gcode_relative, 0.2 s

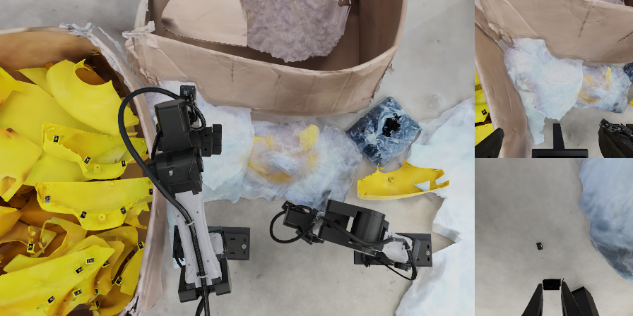R 62 -42 136, -1 -2 -100, 80 -60 0, 17. L 268 305 617, 48 -1 -88, 0 -100 1, 92. Camera 58 195 1504, 17 1 -99, 3 -100 0

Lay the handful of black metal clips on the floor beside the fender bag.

T1 G91 G1 X-9.8 Y8.3 Z-26.7 A-0.1 B0.1 C3.5 S12.4
